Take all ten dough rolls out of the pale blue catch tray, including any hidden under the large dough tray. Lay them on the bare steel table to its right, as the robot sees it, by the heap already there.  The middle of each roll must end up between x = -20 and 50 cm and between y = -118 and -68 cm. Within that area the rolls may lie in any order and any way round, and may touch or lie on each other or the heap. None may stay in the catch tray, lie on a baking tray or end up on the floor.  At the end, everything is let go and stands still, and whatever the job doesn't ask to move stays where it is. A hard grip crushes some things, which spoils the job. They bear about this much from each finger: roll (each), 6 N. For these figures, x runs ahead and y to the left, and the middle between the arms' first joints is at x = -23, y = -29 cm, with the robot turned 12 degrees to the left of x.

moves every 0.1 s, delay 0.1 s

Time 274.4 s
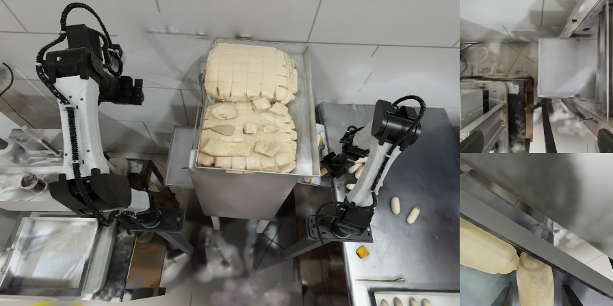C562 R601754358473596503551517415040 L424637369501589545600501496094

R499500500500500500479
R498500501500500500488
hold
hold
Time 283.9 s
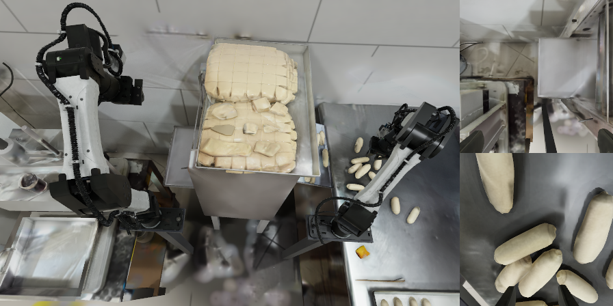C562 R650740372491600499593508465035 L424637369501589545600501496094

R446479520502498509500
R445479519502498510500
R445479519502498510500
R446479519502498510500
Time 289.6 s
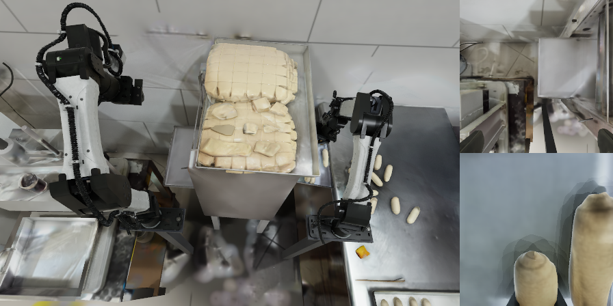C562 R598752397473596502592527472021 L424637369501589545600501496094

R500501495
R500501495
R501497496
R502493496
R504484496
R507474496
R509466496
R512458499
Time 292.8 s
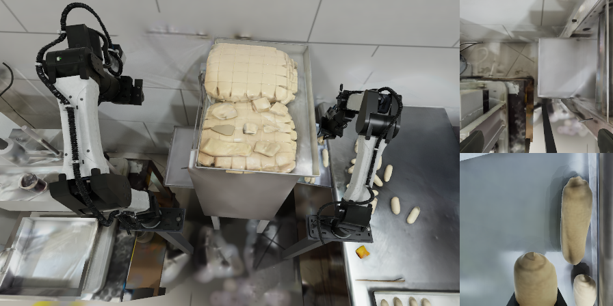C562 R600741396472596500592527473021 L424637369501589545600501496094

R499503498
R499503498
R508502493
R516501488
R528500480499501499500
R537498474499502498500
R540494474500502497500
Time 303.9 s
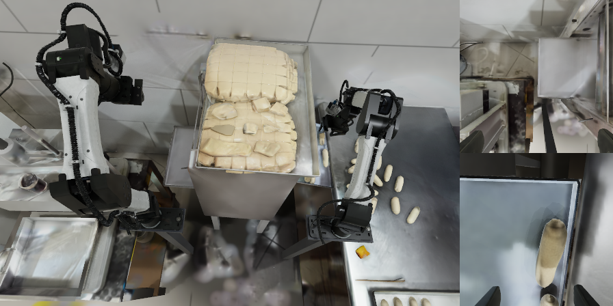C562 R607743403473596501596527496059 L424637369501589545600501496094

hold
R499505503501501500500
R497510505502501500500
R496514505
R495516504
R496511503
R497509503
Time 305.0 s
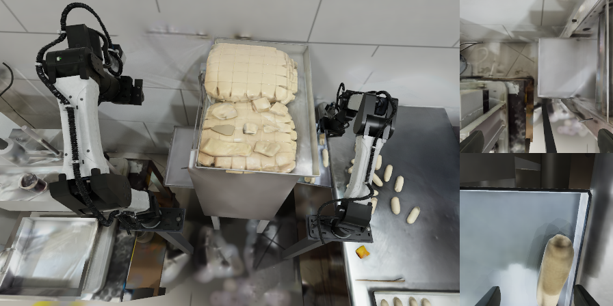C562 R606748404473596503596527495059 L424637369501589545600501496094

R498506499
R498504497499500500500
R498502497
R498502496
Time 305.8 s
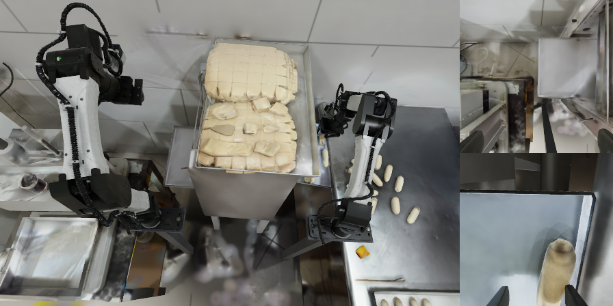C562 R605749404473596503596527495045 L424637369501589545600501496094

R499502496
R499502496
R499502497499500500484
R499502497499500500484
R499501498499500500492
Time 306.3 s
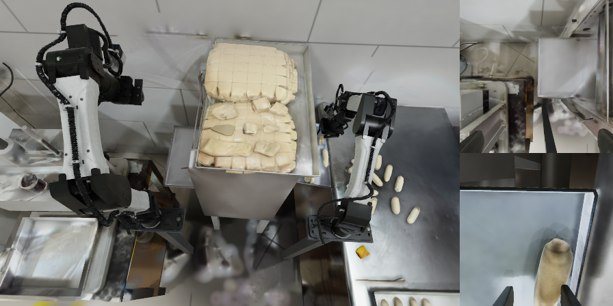C562 R605750403473596502596527495034 L424637369501589545600501496094

hold
hold
hold
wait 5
R500502501500500500510
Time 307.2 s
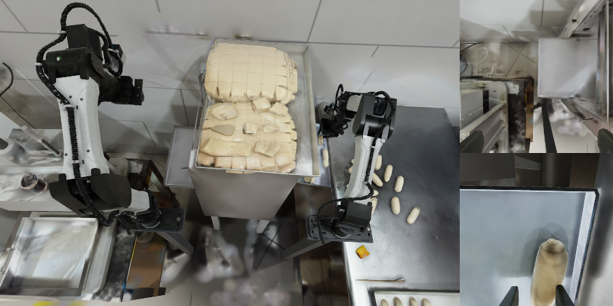C562 R605750403473596502596527495030 L424637369501589545600501496094

R500503503501500499510
R500506503501500499506
R500508503
R501509504
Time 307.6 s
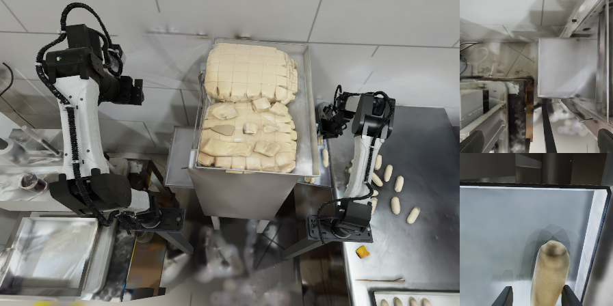C562 R604751403472596501596528496039 L424637369501589545600501496094

R502509506503501499500
R503507508504502499500
R504505509504502499500
R505502508503501499500
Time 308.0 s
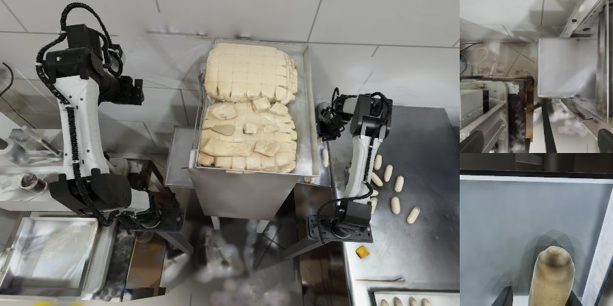C562 R603754402472596500596528496039 L424637369501589545600501496094

R504501506
R504501506
R504501506
R504501506503501499480
R504501506503501499480
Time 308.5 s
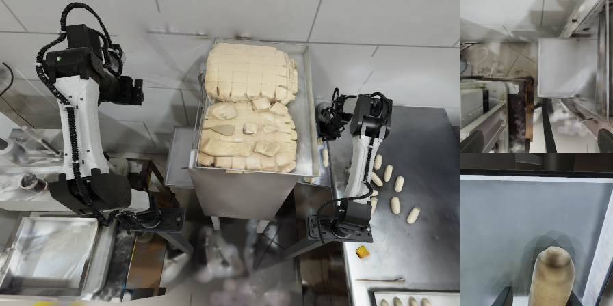C562 R603754402472596500596528495035 L424637369501589545600501496094

R504501506503501499489
R504501505
R504501505
R504501505
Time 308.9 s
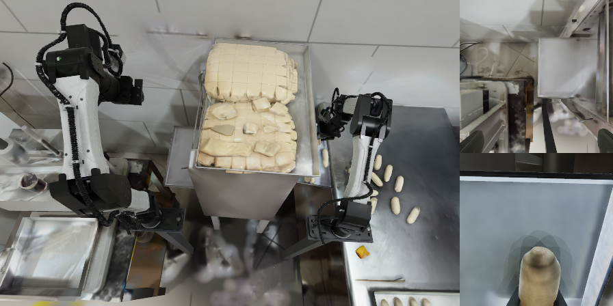C562 R603754402472596500596528495021 L424637369501589545600501496094

R504501505
R504501505
R505497505
R506493505
R509484505
R511474505
R513466504
R515458505
R513458508503500499500
R514461511504500499500
R514467512505500499500
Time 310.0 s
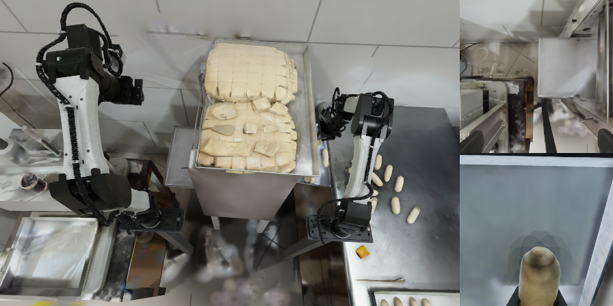C562 R603751400472596498596528495021 L424637369501589545600501496094

R513470512505500499500
R513470514506500499500
R513471514506501498500
R512473515506501498500
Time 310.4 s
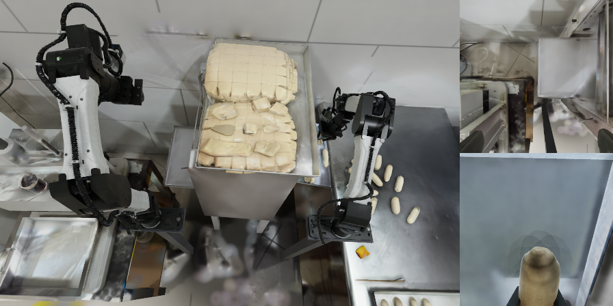C562 R603750399471596497596529495021 L424637369501589545600501496094

R508479513505500499500
R504489508503500499500
hold
R499504496
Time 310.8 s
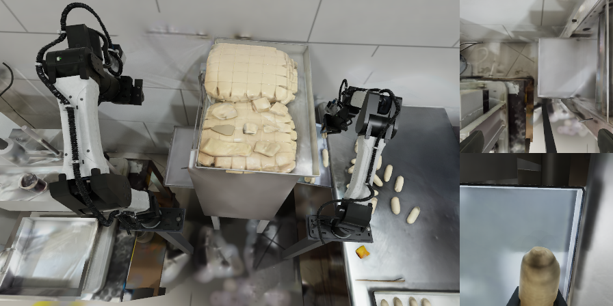C562 R606743404473596503596527496021 L424637369501589545600501496094

R499504496
R499505497
R499504497
R499504497
R499504497
R499504497
R499504497
R499503498
R500503499
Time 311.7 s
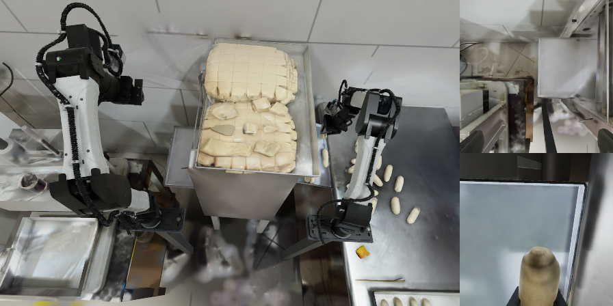C562 R606743403472596502596528496021 L424637369501589545600501496094

R500502501
R500502501
hold
R501501501
R501501501
R506500493
R510499485500501499500
R517496474500502498500
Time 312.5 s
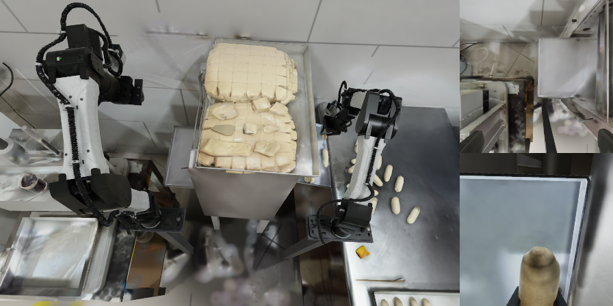C562 R606744400472596500596528495021 L424637369501589545600501496094

R526487473503503497500
R530480480507503496500
R531479483508502494500
R530482482507502494500
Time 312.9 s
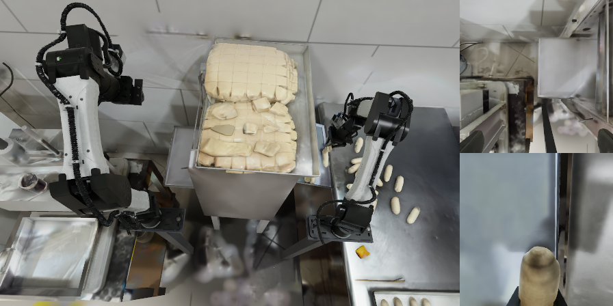C562 R611744386472596496595528488021 L424637369501589545600501496094

R528486477506502494500
R522489486505501495500
R523490485505501495500
R525490484506501494500
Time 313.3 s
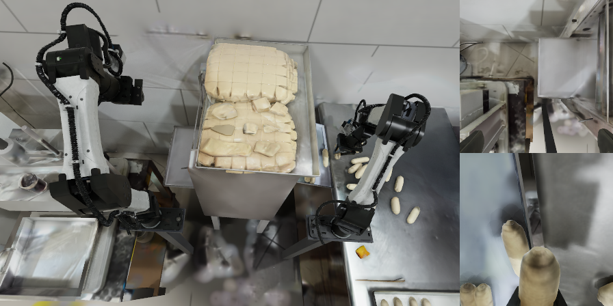C562 R617742376475597498596525484021 L424637369501589545600501496094

R527490475505502494500
R524490484505502494500
R526492485505502494500
R526494482504502493500
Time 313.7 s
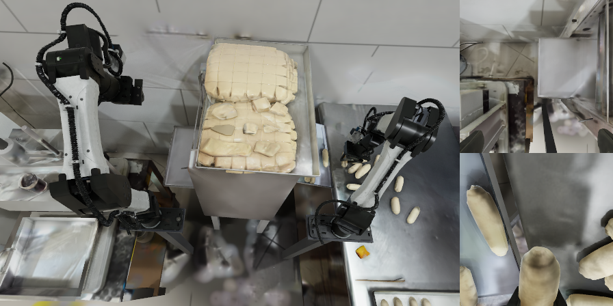C562 R622741367477597499595522479021 L424637369501589545600501496094

R527494473503502493500
R524494481503502494500
R526494482504502493500
R526495481504501493500
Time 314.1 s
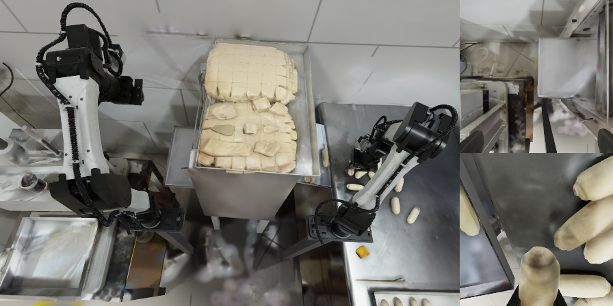C562 R628741357480598499595519474021 L424637369501589545600501496094

R528495472503502493500
R525495480503502494500
R526495480503502493500
R526495479503501492500
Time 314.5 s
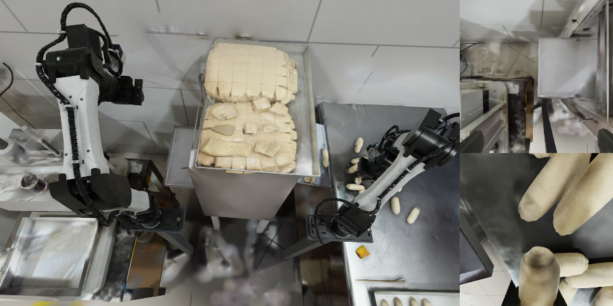C562 R633741347483599500594516468021 L424637369501589545600501496094

R528495471502502492500
R525495479502501493500
R526496478502501493500
R526496477502500493500
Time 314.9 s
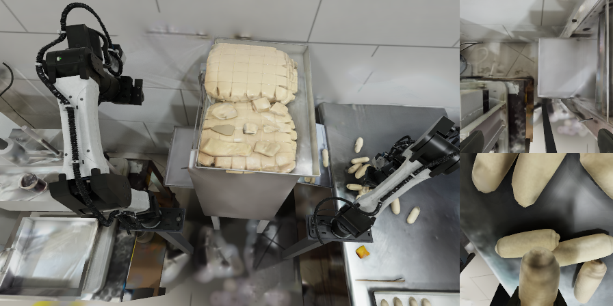C562 R639741337487599500592512463021 L424637369501589545600501496094

R528496469501501493500
R525496477501501494500
R526496477501500493500
R526496475501499493500
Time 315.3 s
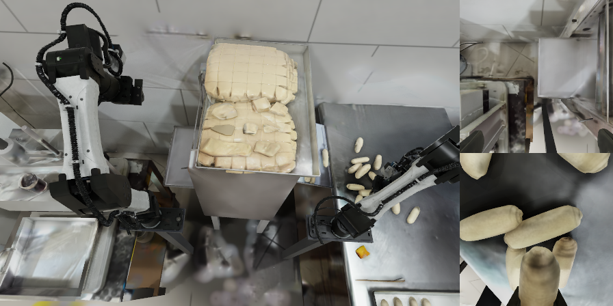C562 R644741328489599500590510459021 L424637369501589545600501496094

R527496470501500493500
R530501465501501493500
R530505466500500493500
R524505475500498494500
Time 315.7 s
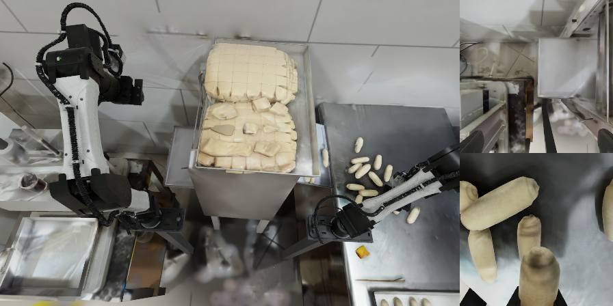C562 R650742317493600501589507455021 L424637369501589545600501496094

R518514481500497495500
R512521486500497497500
R509525488499498498500
R507524491
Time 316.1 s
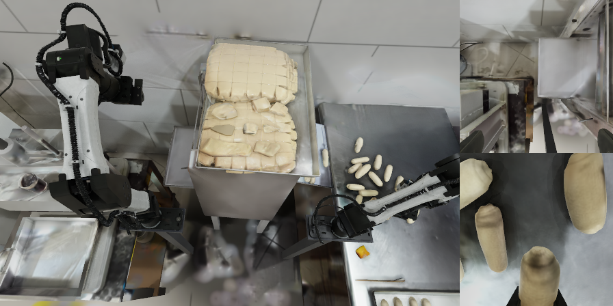C562 R655745311496600501589504454021 L424637369501589545600501496094

R508520495500498497500
R509517498500498497500
R508515498500498497500
R507512499
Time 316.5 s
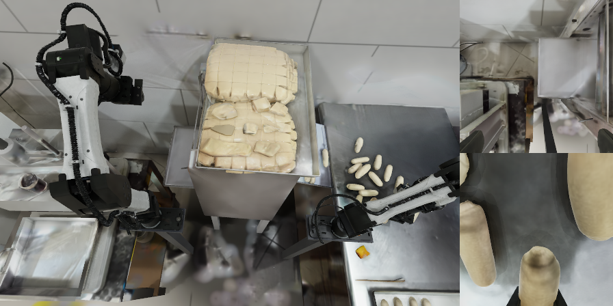C562 R655750309496600501589503454021 L424637369501589545600501496094

R508511499
R507512499
R507513499
R507510499
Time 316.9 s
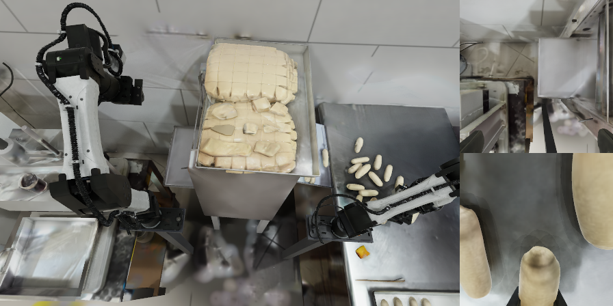C562 R655753309497600501589503455021 L424637369501589545600501496094

R508507499
R509504499
R508504499
R507505499500499499520
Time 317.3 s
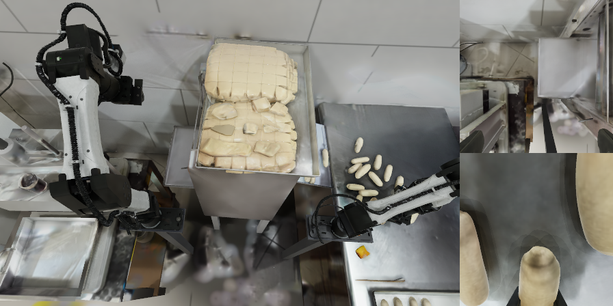C562 R655754309497600501589503455021 L424637369501589545600501496094

R507506499500499499520
R506506499500500499512
R502504499
R501502499
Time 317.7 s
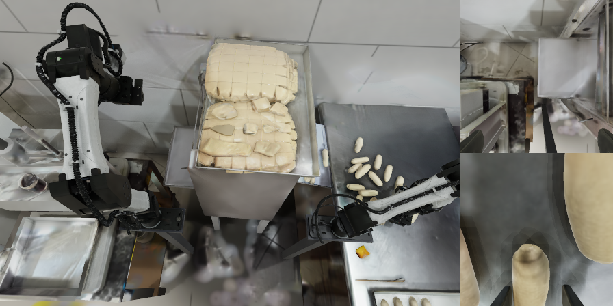C562 R657755309498600501589502455041 L424637369501589545600501496094

hold
hold
hold
hold
hold
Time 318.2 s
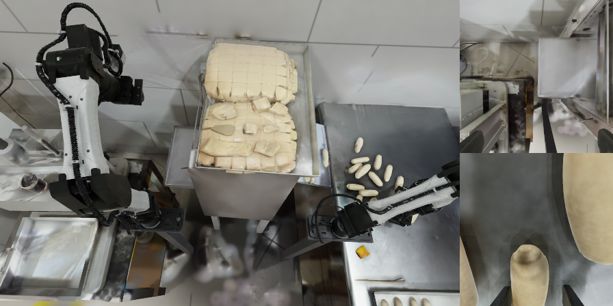C562 R657755309498600501589502455041 L424637369501589545600501496094

R501491500
R500482501
R495463506500498501500
R491444512500496502500
R481445521500495503518
R467459528500494507518
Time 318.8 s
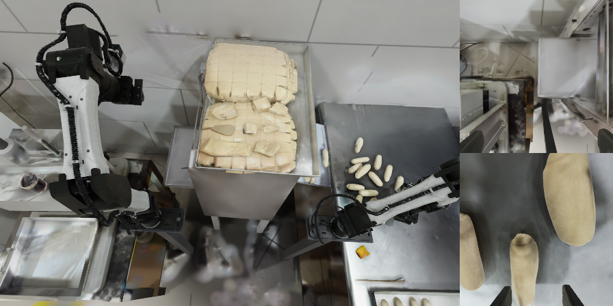C562 R660746311502600502590499456045 L424637369501589545600501496094

R454475530499494511510
R449486529499496513500
R452488531500497511500
R456488534501497509500
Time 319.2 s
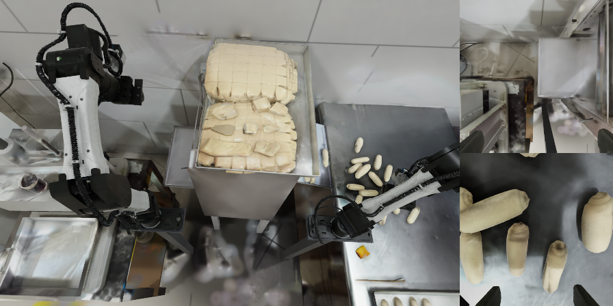C562 R652739321498600500594502466058 L424637369501589545600501496094

R465489525502500508500
R466489525502500508500
R466489528503499508500
R463488535503497509500
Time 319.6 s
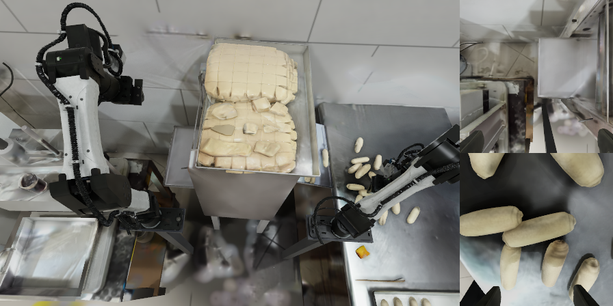C562 R644739330493600500595506470058 L424637369501589545600501496094

R469488529503498508500
R471488530503499508500
R469490529502499509500
R464490534502497509500
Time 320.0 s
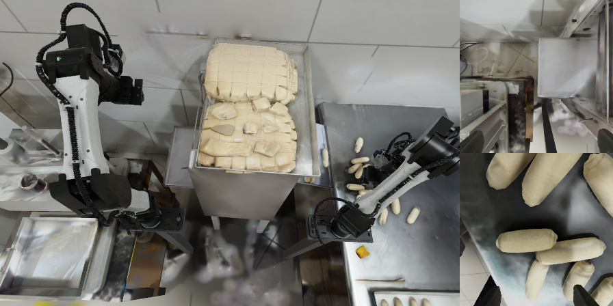C562 R638738340490600502597510476058 L424637369501589545600501496094

R467493527501497509500
R465495523500498510500
R464497522498499511500
R460496528499497511500
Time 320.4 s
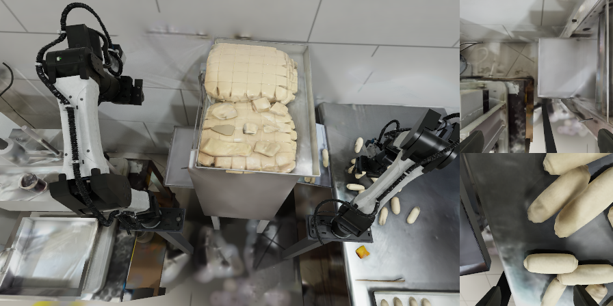C562 R632736350488599504598512483058 L424637369501589545600501496094

R465496522499498510500
R464496521498498510500
R464496521497499511500
R460496527498497511500
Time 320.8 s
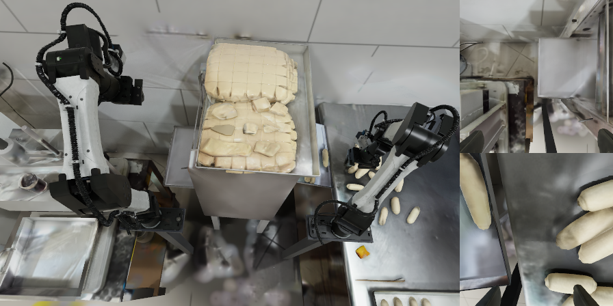C562 R626736360485599505598516489058 L424637369501589545600501496094

R464496519498498510500
R463497518497499510500
R464498517496500510500
R465499520497499509500
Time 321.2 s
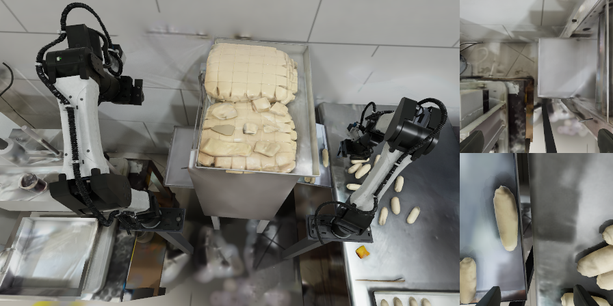C562 R619736370481598505598519494058 L424637369501589545600501496094

R463501517497499509500
R467504511496500508500
R472506506496501508500
R476505503496501507500
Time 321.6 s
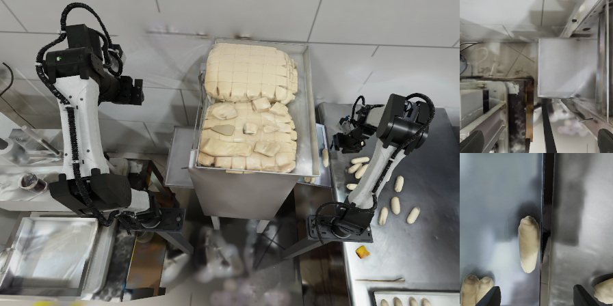C562 R613738378479598505598522497059 L424637369501589545600501496094

R479504500496501507500
R481504500497501506500
R482505498497501506500
R483505497498501506500
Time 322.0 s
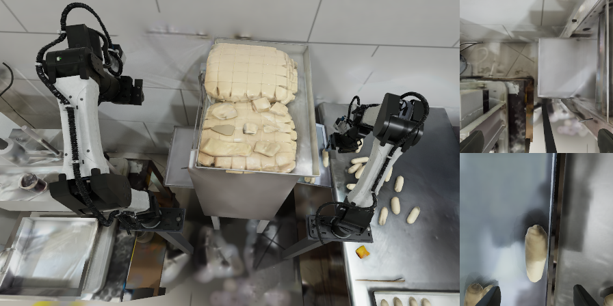C562 R611740379477597503597523497059 L424637369501589545600501496094

R484502499498501505500
R486500500499501505500
R486499501499501505500
R487499501500501505500
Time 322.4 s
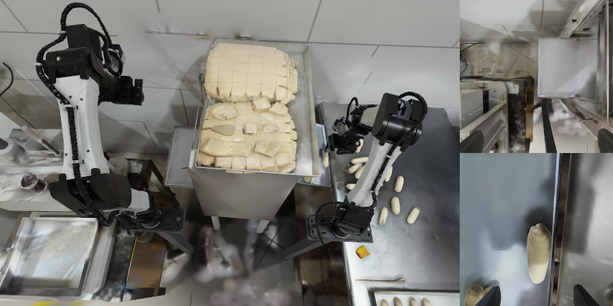C562 R610741378477597502597524496059 L424637369501589545600501496094

R487499501500501505500
R487498501500501505500
R488502501500501504500
R491505500
R494507499
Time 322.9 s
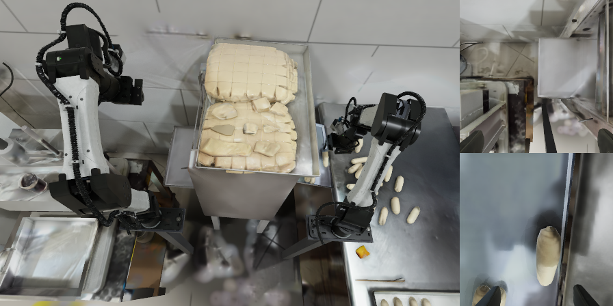C562 R607741379474596502596527496059 L424637369501589545600501496094

R497505499
R498503500
hold
hold
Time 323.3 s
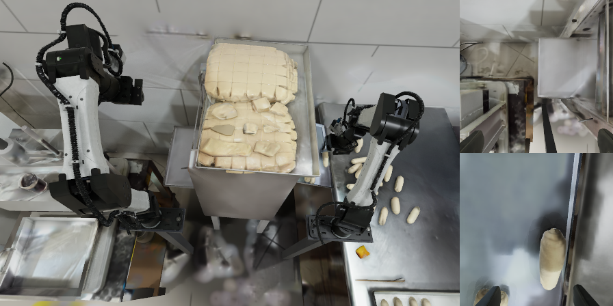C562 R607743378473596502596527495059 L424637369501589545600501496094

hold
R499501499
R499501499
R499501498
R499501498
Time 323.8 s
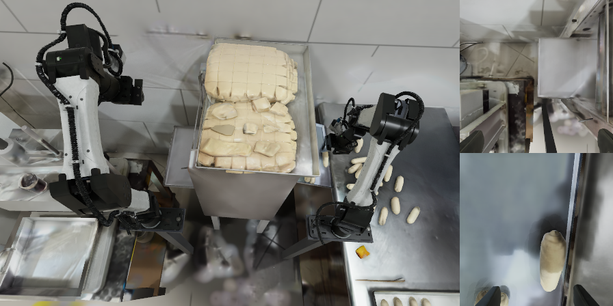C562 R607743379473596503596527495059 L424637369501589545600501496094

R499501497
R499501497
R500501498
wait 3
R499505500
R498509500
R497513499499499500500
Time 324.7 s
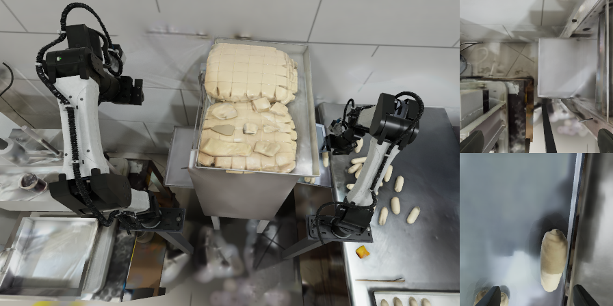C562 R606744378472596502596528495059 L424637369501589545600501496094

R496513499
R498509500
R499507503
R499506503
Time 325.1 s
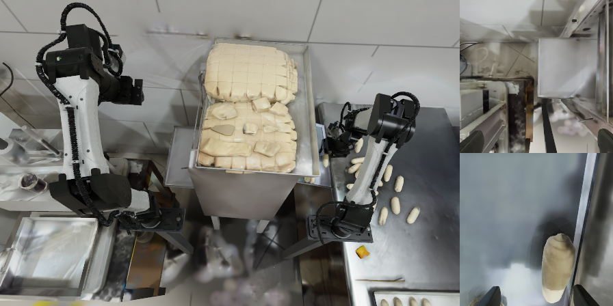C562 R605748377472596500596528496059 L424637369501589545600501496094

R499506502
R499506502
R499505502
R499504500499500500500
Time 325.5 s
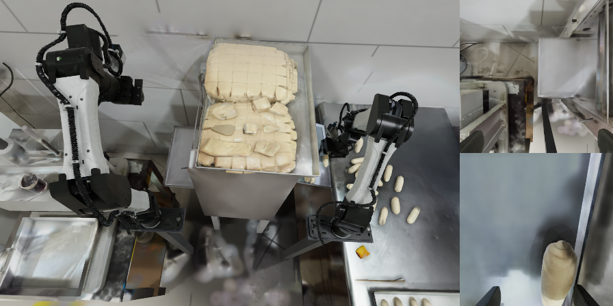C562 R605750378472596501596528496059 L424637369501589545600501496094

R498502498
hold
hold
R499500499499500500486
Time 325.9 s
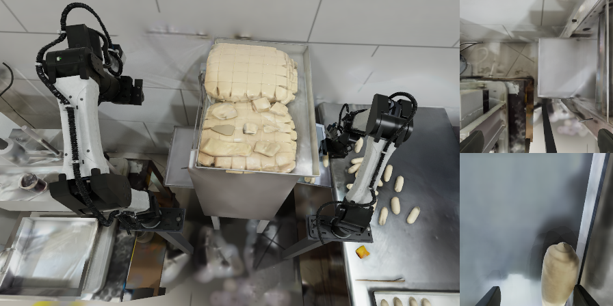C562 R604750377472596501596528496059 L424637369501589545600501496094

R499500499499500500486
R499500498499500500492
hold
hold
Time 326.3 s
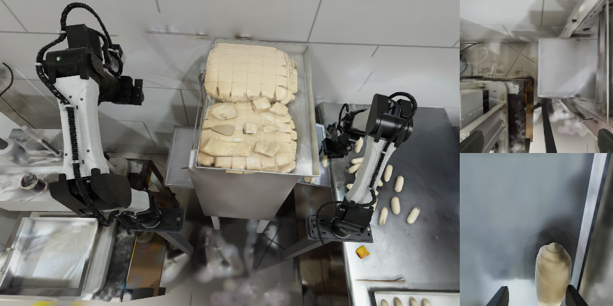C562 R604750377472596500596528496046 L424637369501589545600501496094

hold
R500500499499500500484
R500500499499500500484
R500500499499500500491
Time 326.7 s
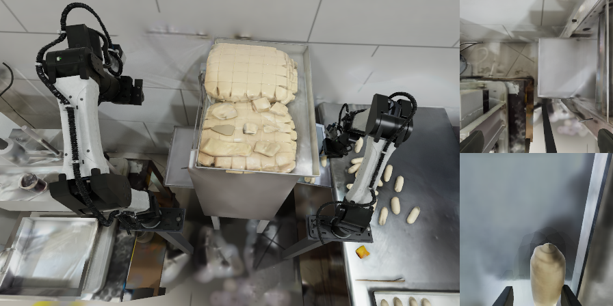C562 R604750377472596500596528496034 L424637369501589545600501496094

hold
hold
hold
hold
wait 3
